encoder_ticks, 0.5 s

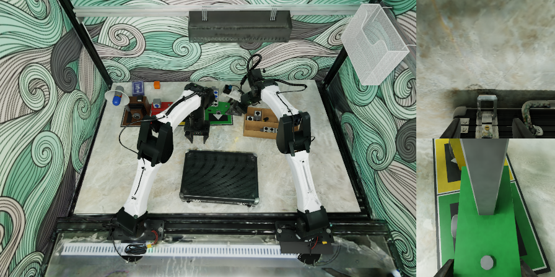R joints 14 152 138 -54 -41 -57, 540 -49 55, 11 71 -70, 99 -17 -1, 53. L joints -29 138 126 -90 5 -25, 357 89 59, -25 2 -97, -7 -100 0, 46. Camera -136 26 888, 52 2 -85, 1 -100 -2
2211,3779,3621,1437,1580,1394,53,1721,3622,3482,1023,2109,1760,46

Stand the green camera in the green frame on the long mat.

2210,3787,3617,1445,1574,1389,36,1719,3615,3460,1048,2107,1762,40
